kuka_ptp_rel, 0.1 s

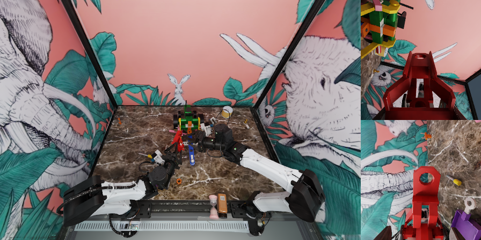R joints 39 77 52 2 -27 74, 274 17 242, 35 88 -33, -5 -34 -94, 59. L joints -63 66 16 55 -41 -105, 240 71 220, 92 -38 4, 8 30 95, 60. Camera -118 71 880, 63 -2 -77, 0 -100 2

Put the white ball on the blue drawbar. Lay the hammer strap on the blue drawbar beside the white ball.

R: PTP_REL {A1 -0.19, A2 0.28, A3 0.45, A4 -0.29, A5 -0.06, A6 -0.17}
R: GRIP(59.6)
L: PTP_REL {A1 -0.48, A2 1.18, A3 0.38, A4 0.82, A5 -0.64, A6 0.02}
L: GRIP(18.2)
